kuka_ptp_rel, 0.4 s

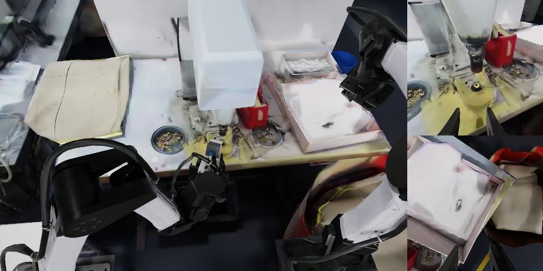R joints -16 94 84 -62 17 37, 339 -452 189, 22 -35 -91, -82 -57 2, 34. L joints -68 121 43 58 -45 -13, 279 -62 70, 91 -35 -22, -37 -93 -2, 30. Camera -112 12 716, 58 -6 -81, -9 -100 1

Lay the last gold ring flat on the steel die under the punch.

END
